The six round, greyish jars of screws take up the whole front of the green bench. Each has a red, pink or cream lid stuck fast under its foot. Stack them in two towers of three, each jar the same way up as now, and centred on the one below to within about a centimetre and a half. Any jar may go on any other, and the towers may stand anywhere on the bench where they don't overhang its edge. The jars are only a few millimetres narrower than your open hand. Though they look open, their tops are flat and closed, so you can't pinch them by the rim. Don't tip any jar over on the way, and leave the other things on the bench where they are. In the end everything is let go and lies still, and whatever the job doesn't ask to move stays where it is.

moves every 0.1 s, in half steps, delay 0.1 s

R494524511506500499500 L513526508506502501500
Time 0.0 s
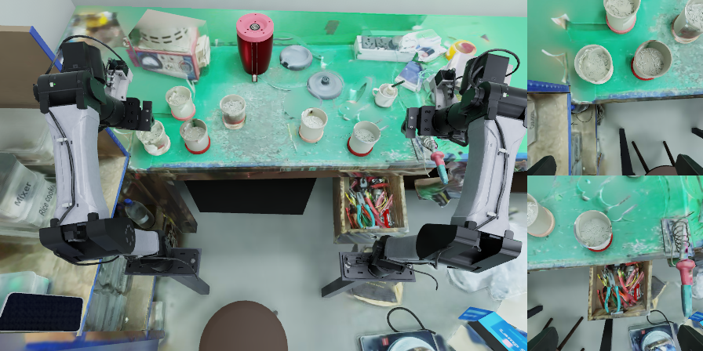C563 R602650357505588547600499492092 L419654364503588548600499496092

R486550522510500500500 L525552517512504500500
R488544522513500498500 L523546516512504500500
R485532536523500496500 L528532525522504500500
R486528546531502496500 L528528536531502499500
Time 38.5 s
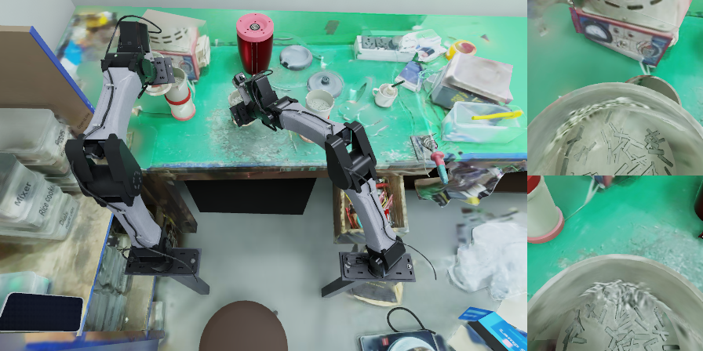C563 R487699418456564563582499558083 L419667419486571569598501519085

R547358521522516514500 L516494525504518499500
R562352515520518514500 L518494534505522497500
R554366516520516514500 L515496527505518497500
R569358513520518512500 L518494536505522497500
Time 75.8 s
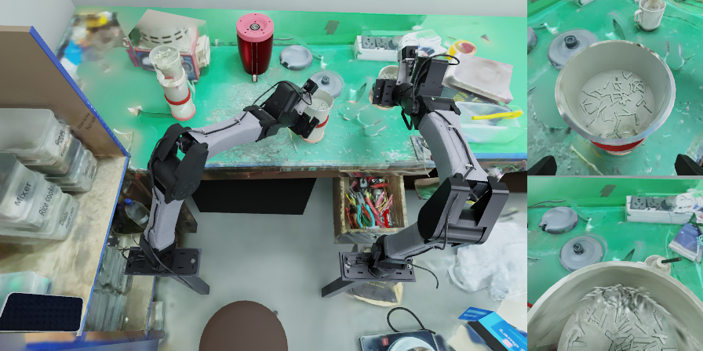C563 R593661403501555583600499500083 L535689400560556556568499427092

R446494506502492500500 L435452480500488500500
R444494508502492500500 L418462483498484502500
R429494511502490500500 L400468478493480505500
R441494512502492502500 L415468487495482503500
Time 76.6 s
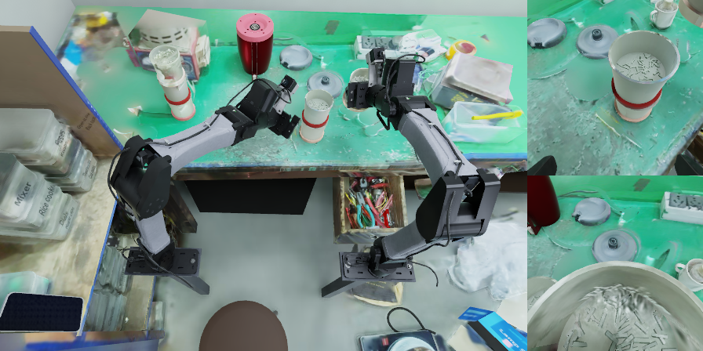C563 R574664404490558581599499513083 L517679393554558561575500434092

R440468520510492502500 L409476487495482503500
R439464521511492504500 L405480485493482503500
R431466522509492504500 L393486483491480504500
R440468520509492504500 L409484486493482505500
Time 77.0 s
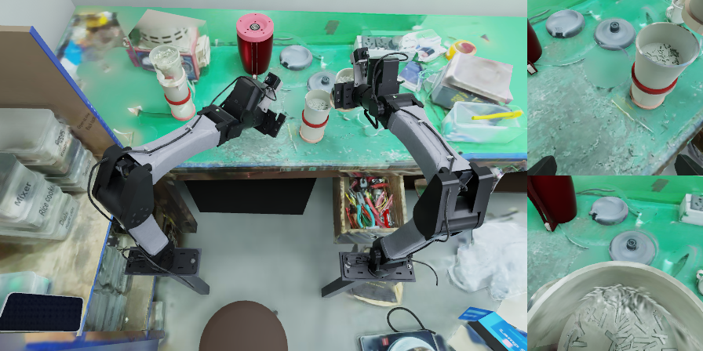C563 R565665405485558580598498519083 L506676392550559564579500439092

R448468519509494504500 L421486486495486503500
R460468517509496504500 L430496483493490503500
R462466520511496504500 L431500486493490503500
R462466518511496504500 L437496487495492503500
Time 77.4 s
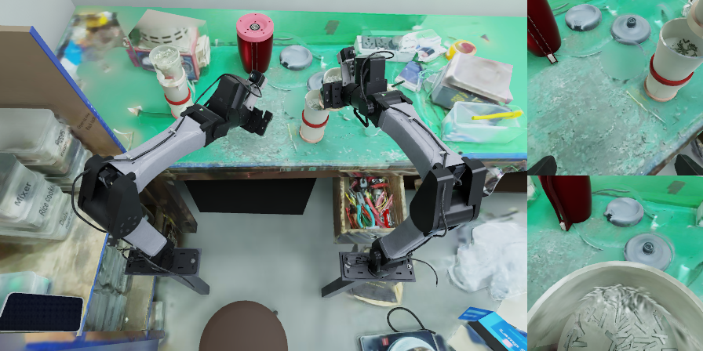C563 R557665406481559579597499524083 L496673391545560566583500444092

R465466516511496504500 L448494484496494501500
R470464519511498504500 L456494484
R472462519511498504500 L460496485
R474462520511500504500 L462498485
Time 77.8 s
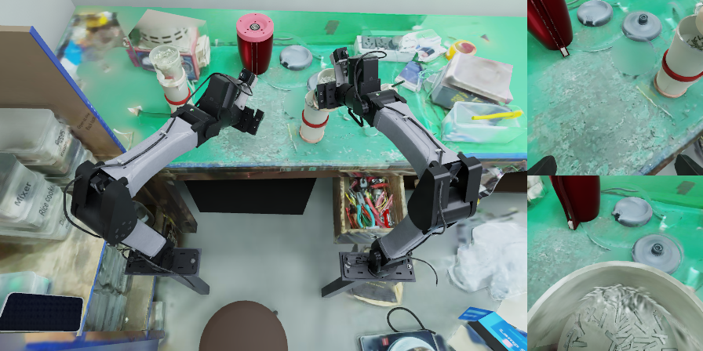C563 R553666407479559578596499527083 L490672391542561567585500447092

R474464518511498504500 L464498483
R475466516511498504500 L465496481498500502500
R479466514511500504500 L471496482
R483464515511500504500 L477496484
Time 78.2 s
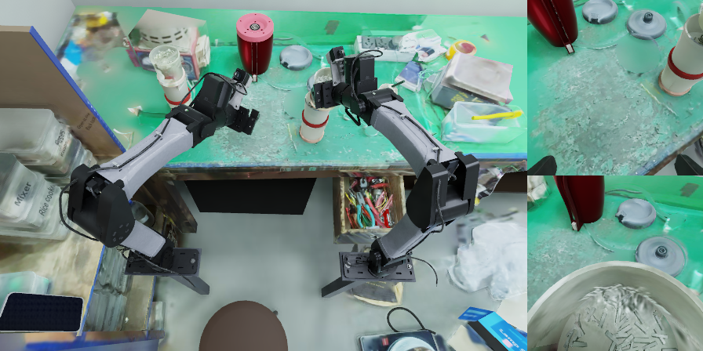C563 R551666407478559578596498528083 L487672390541561567586499448092

R485462516511500504500 L480498486
R489462516511502504500 L482500487
R489464516511502504500 L482500487
R489464514511502504500 L482500487
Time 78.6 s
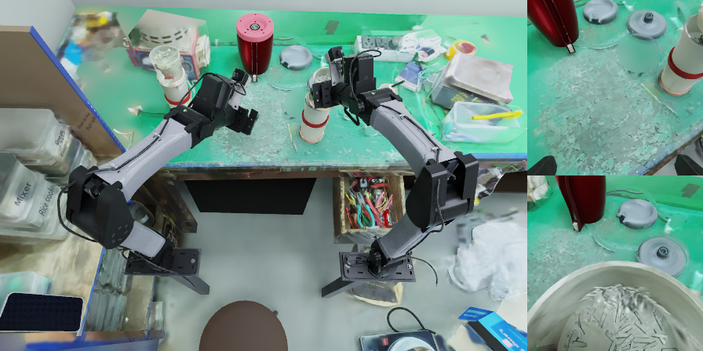C563 R550665407478559578596498528083 L487672390541561567586499448092

R490470512509500504500 L486498489
R492478509508500503500 L493498493
R497490506 L499502496
L500504498
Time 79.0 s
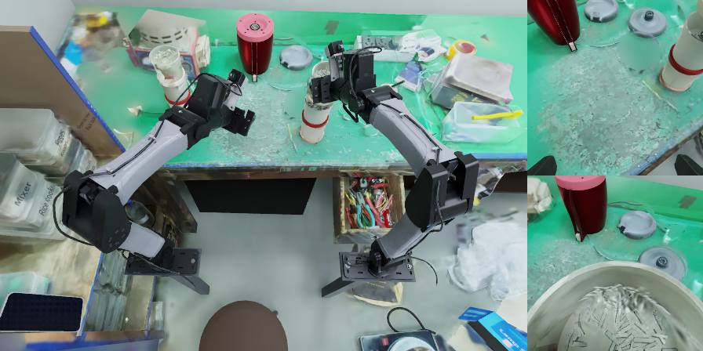C563 R549661409477555581596499528083 L485671389541562567585499448092

hold
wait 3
R500514502
R500524502
R499532504
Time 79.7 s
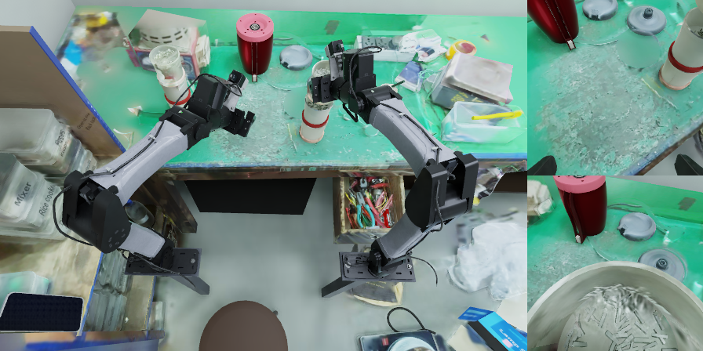C563 R549661410477554581596499528083 L485672388541562566585499448092

R500540500
R501546496
R501548494494500499500
R501546492494500499500
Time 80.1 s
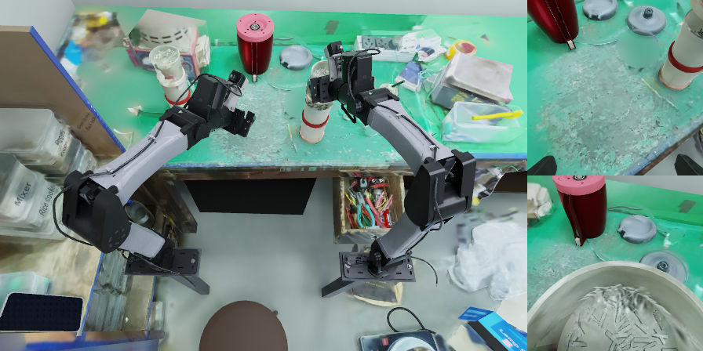C563 R548663411477552582596499528083 L485672388541562566585499448092

R501544494
R501540494
R501534494
R501530492
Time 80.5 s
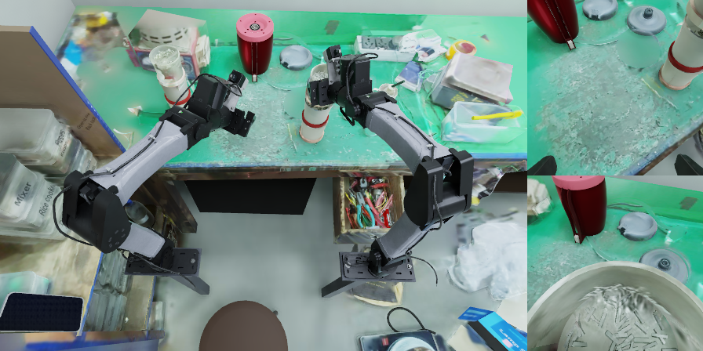C563 R548665411477553582596499527083 L485672388541562566585499447092

R501528492
R504528491494500497500
R502524490494500497500
R501514494
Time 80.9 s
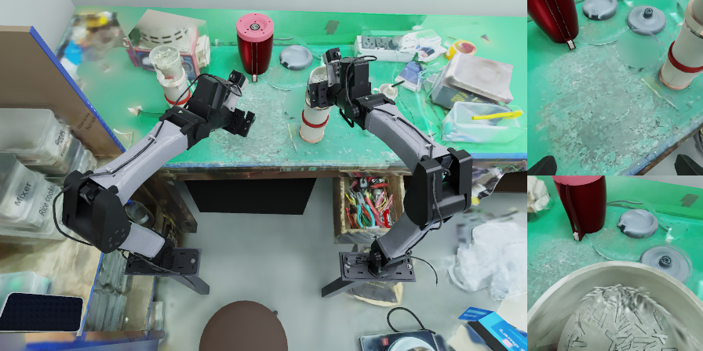C563 R548667410477553582596499527083 L485672388541562566585499447092

R501512494
R503512492
R503512492
R501512492
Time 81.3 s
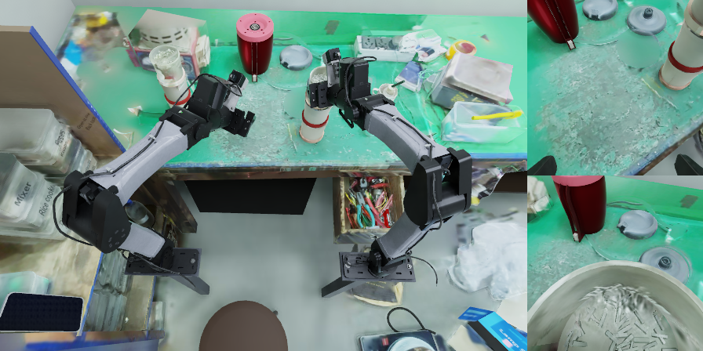C563 R548667411477552582596499527083 L485672388541562566585499447092

R501512492
R503512492
R503512492
R501512492
R501510492
R503510492
R503510492
R501510492
R503510492
R501510494
R501510494
R501510494
R501510494
R501508494
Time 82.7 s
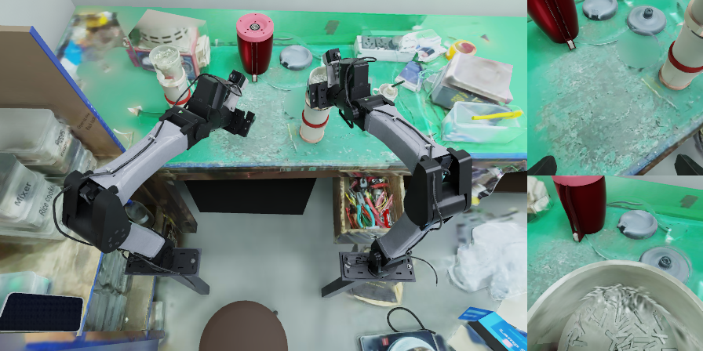C563 R548668410477552582596499527083 L485672388541562566585499448092

R501508496
R501508496
R500508498496500499514
R500508498498500500510
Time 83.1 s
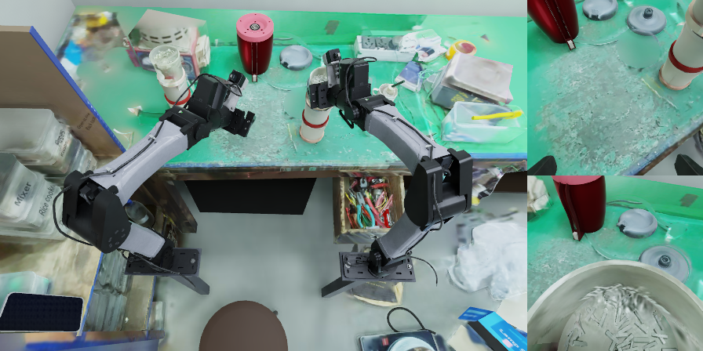C563 R549668410478554581596499527084 L485672388541562566585499448092

R499500504502500502506
R496480513509500504500
R495472517511500504500
R495472517511498504500
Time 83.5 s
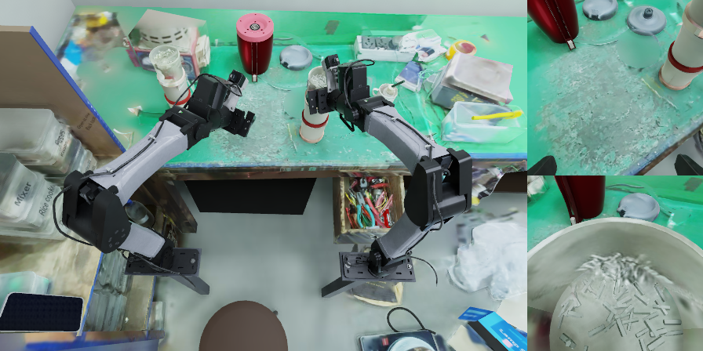C563 R549672408479559578596499527092 L485672388541562566585499448092

R500464502511500504500
R504456489511500504500
R510444467509500504500
R516436446508500503500
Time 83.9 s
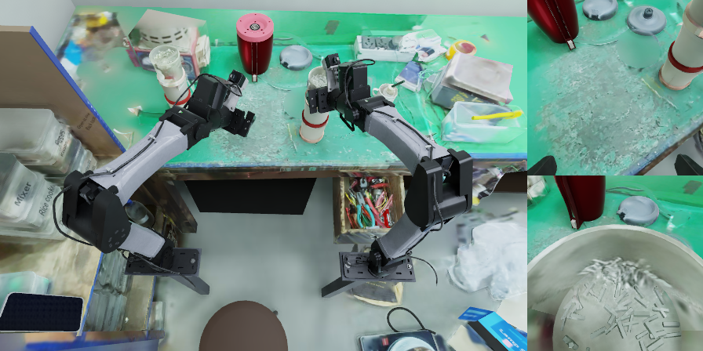C563 R549670407478557579596499527092 L485672388541562566585499448092

R522432423
R527440405
R531450394494500499500
R532456390490500498500
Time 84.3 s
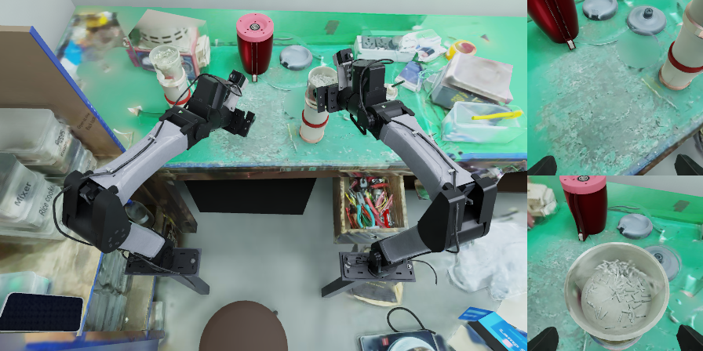C563 R552656398477550583596499527092 L485672388541562566585499448092

R524482421488500498500
R515508452488500498500
R506528477487500496500
R503530486486500497500
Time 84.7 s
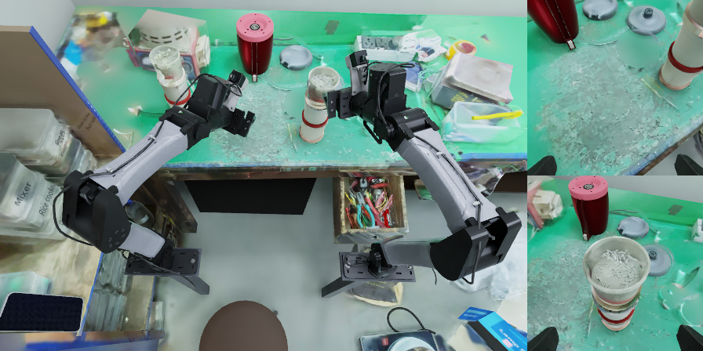C563 R555649387477550584596499528092 L485672388541562566585499448092

R502524488490500498500
R502520490492500499500
R501518494494500499500
R501512494
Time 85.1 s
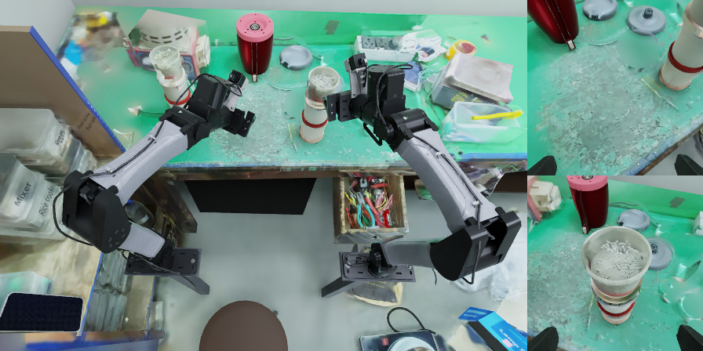C563 R555651386477553582596499528092 L485672388541562566585499448092

R500504498
hold
hold
hold
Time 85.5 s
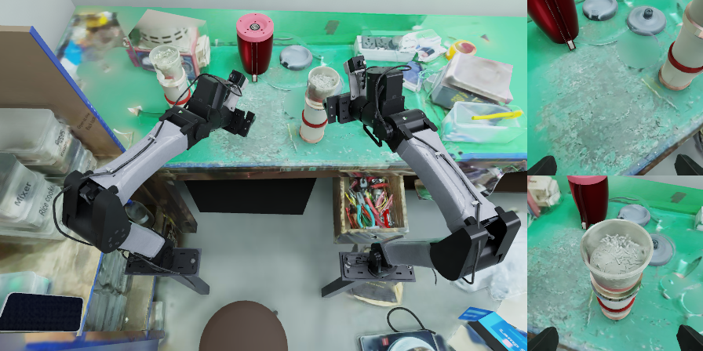C563 R556652386477554581596499528092 L485672388541562566585499448092

hold
hold
hold
hold
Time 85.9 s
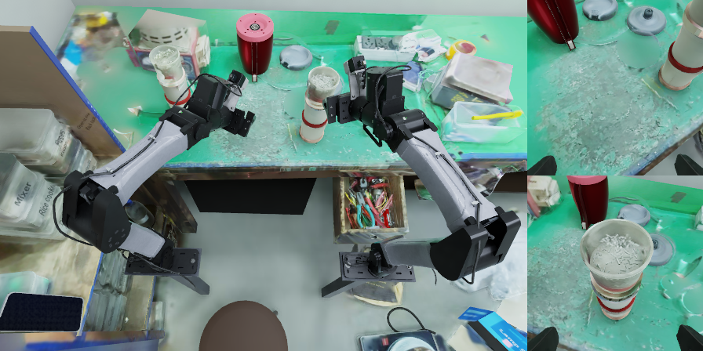C563 R556652386477554581596499528092 L485672388541562566585499448092

hold
hold
hold
hold
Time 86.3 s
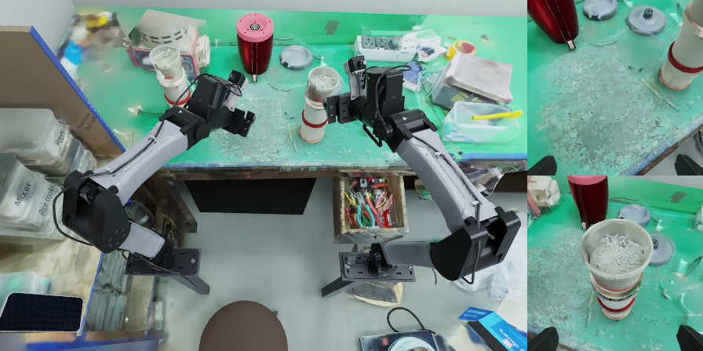C563 R556652386477554581596499528092 L485672388541562566585499448092

hold
hold
hold
hold
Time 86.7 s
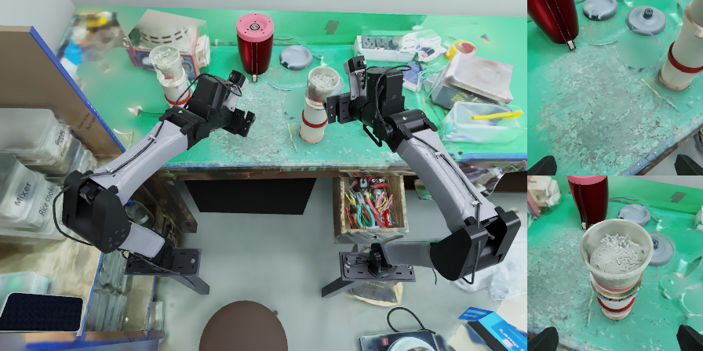C563 R556652386477554581596499528092 L485672388541562566585499448092

done
